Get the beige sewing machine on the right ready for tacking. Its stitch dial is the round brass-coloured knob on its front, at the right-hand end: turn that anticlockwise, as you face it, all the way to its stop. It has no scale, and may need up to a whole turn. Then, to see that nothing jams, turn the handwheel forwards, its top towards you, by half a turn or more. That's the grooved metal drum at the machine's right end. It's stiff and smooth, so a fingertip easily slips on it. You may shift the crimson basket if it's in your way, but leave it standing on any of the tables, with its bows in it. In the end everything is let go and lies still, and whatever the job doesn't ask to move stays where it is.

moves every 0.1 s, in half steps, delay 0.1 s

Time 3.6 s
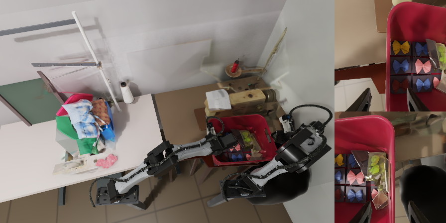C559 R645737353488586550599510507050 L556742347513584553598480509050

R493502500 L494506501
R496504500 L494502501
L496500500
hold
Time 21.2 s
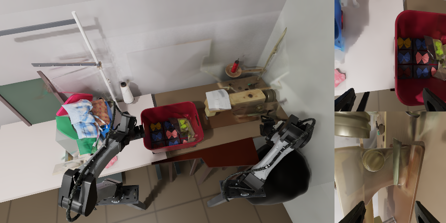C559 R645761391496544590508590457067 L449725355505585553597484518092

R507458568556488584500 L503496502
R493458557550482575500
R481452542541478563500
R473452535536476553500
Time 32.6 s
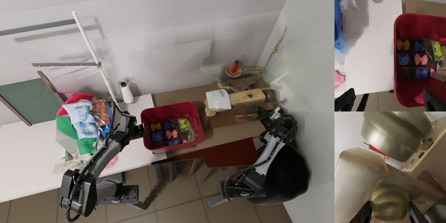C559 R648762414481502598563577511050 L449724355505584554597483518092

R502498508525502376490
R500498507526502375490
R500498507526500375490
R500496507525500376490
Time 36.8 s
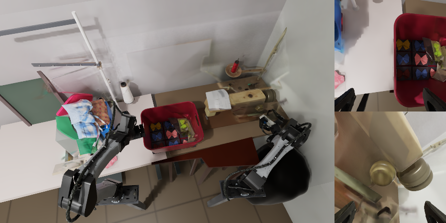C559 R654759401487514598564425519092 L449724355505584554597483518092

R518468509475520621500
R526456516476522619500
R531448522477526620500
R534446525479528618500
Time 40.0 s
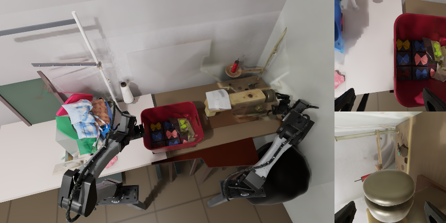C559 R669750422490539591505592461092 L449724355505584554597483518092

R495504527480512490500
R498506527475514487500
R502508523471516482500
R504514517466518479500
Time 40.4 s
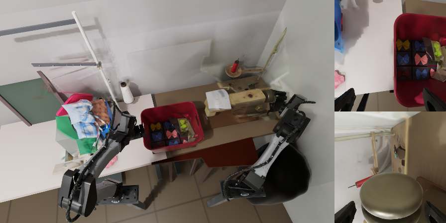C559 R666750428497549587506587451092 L449724355505584554597483518092

R506518513463520477500
R504518512464518478500
R504518509467516477500
R503516507475510480500
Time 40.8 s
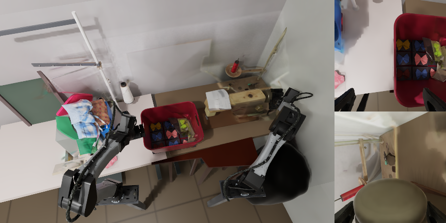C559 R666752431509564577508576436092 L449724355505584554597483518092

R505514503478508482500
R504510500485506486500
R504508500487504490500
R503506499493502493500
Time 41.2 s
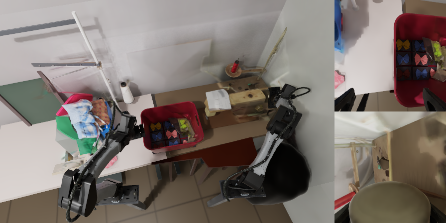C559 R666753432516569570510570429092 L449724355505584554597483518092

R503506499494500494500
R503506499496498495473
R503504499498498496473
R503502499500498496476
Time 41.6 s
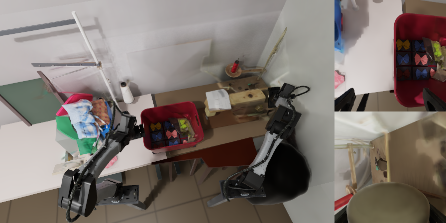C559 R666754432517571569510568428089 L449724355505584554597483518092

R503502499500498496476
R502502501500498496476
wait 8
R500500500511494502490
R500498500521488508490
R500498500538480519490
R495498504551472527490
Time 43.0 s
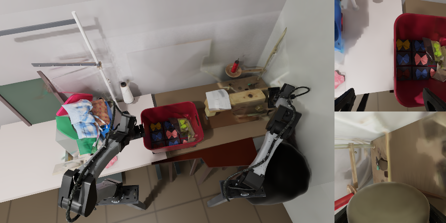C559 R666754432515568572510571430089 L449724355505584554597483518092

R495496504559466530490
R495496504564462530490
R495496504571470525490
R493494503575480520490
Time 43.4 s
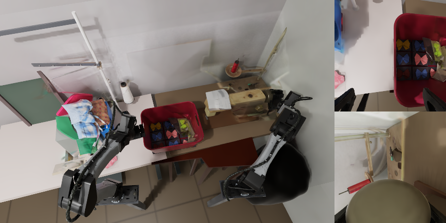C559 R666753432491544589506590456089 L449724355505584554597483518092

R495494504577490517490
R500492500578498515490
R502492501569504514490
R502492501560506513490
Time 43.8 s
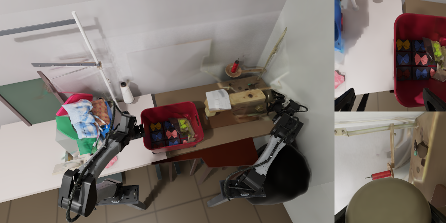C559 R666753432483510598501599490089 L449724355505584554597483518092

R502494501543508510490
R503496502530508509490
R503498502515508507514
R503498502509508505505
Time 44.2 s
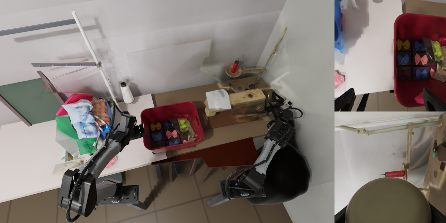C559 R666753432483488598497599512089 L449724355505584554597483518092

R503498502504508505500
R502496501502504504500
R503496499
hold
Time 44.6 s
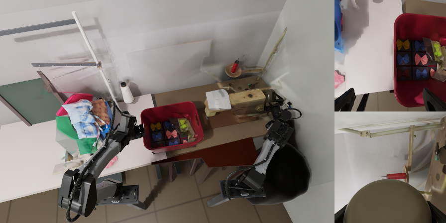C559 R666753433487485598497599514092 L449724355505584554597483518092

R503502488492500502500
R504504474481500500500
R507498474459500494500
R505492480441498489500
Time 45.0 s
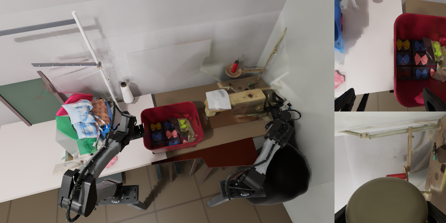C559 R666754431489489599495599511092 L449724355505584554597483518092

R507490488428496486500
R507488493425494484500
R503490495425502480500
R500494493425512477500
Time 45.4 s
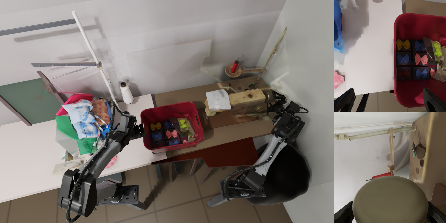C559 R667752430490525596501597475092 L449724355505584554597483518092

R498496496427520474500
R493492500429524470500
R491496499435524472500
R498496496441522470500
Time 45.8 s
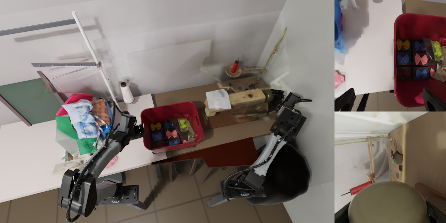C559 R666754432502552585507585448093 L449724355505584554597483518092

R507494493455518477500
R512494491467514482500
R512496488479508489500
R510496492488504493500
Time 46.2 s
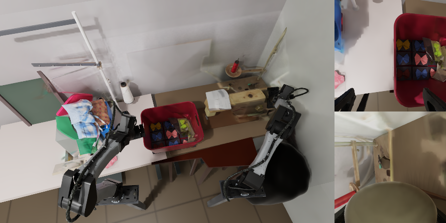C559 R666754433516568571510570430093 L449724355505584554597483518092

R506498494493500496472
R500498496495498497472
R499498497497496498476
R499498497497496498476
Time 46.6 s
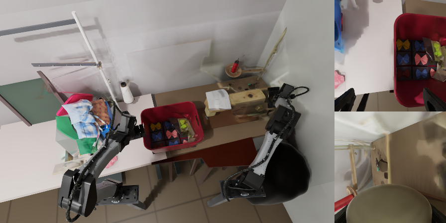C559 R666754432518569570510569429090 L449724355505584554597483518092

R499498497497496498476
hold
hold
hold
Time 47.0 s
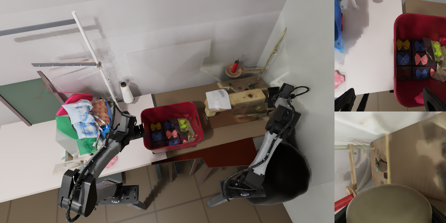C559 R666754432518570569510569428090 L449724355505584554597483518092

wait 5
R498498499509492505490
R499498502519488512490
R496498502535478519490
R495498504550470529490
R495496504563464532490
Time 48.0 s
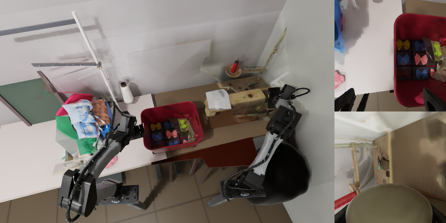C559 R666754433512566574510574433090 L449724355505584554597483518092

R495494504566462534490
R496494502574470529490
R496492502578480522490
R497492501580490519490
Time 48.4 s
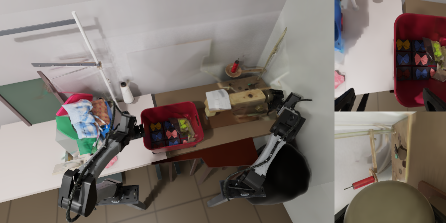C559 R666754433490541591507591460090 L449724355505584554597483518092

R499490502580496519490
R503492499572502516490
R507492497563506516490
R507494497545512514490
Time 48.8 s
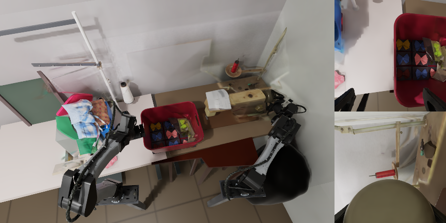C559 R666753433481503598500600497090 L449724355505584554597483518092

R508496498532512513490
R508498498517514511514
R508500498511512509500
R508500498506512509500
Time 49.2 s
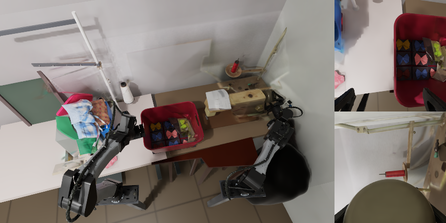C559 R666753434483488598498599512091 L449724355505584554597483518092

R502502497505506508500
R498504496505502508500
R495504497503500507500
R497504486492498505500
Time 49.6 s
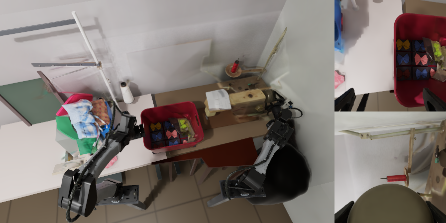C559 R667753434488486598497599514092 L449724355505584554597483518092

R499500476481498500500
R501500472458498495500
R501496479441496489500
R504492486430494485500
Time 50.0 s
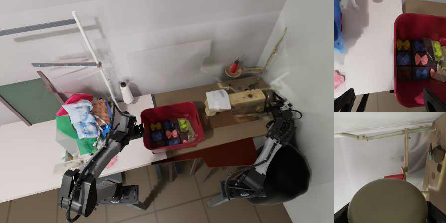C559 R666753431490495599496600504093 L449724355505584554597483518092

R504490490425492484500
R501490491424502481500
R497498489425510480500
R495498490427520474500
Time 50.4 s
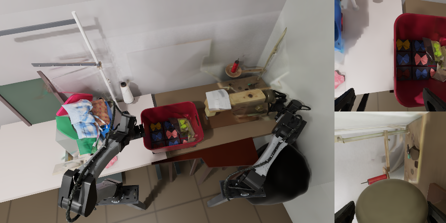C559 R669752430494534594503594466093 L449724355505584554597483518092

R489496495428522472500
R491492499436522470500
R497494498441522470500
R505494491455518477500
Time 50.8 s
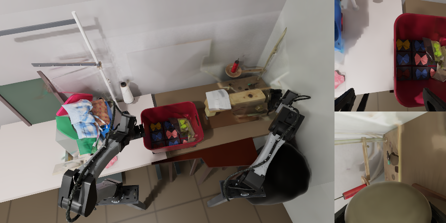C559 R665755433508560579510579439093 L449724355505584554597483518092

R511492490467514482500
R511494486479508489500
R509494489485504493500
R505496491490500496472
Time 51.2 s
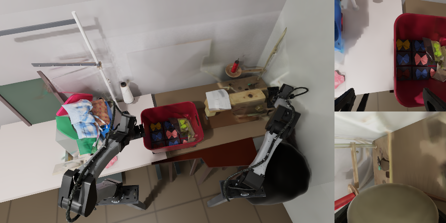C559 R666754433518568571511570430093 L449724355505584554597483518092

R500498493493498500472
R498496496496496500477
R498496496496496500477
R498496496497496501477
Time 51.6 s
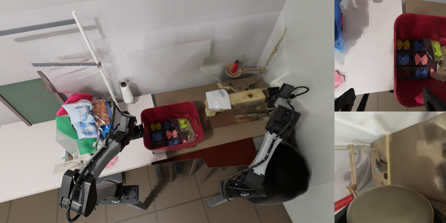C559 R667754433519569569511569428089 L449724355505584554597483518092

R498496496
R498496496
R498496496
R499496494
R499498494
R499496494
R498498496
R495498497
R497498498507492507490
R499498502518488513490
R497498501536478522490
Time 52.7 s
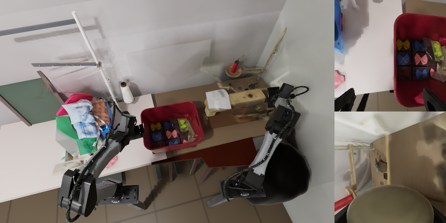C559 R667754433519570569511569428089 L449724355505584554597483518092

R496498502551470532490
R496496502562464533490
R498494503567460532490
R499494502573468526490
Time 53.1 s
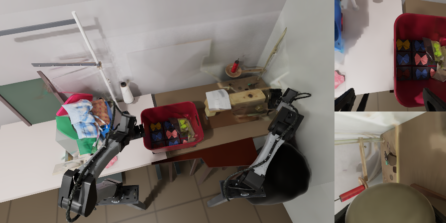C559 R666754433498553585507585447089 L449724355505584554597483518092

R502492501579478521490
R502490501582488516490
R503490499583496514490
R504490498575504511490
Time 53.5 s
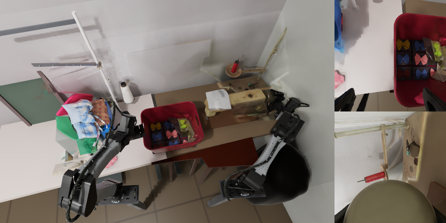C559 R665753434483518597500598482089 L449724355505584554597483518092

R507492497566508510490
R512494496550512507490
R512496496536514506490
R512498496520516505514
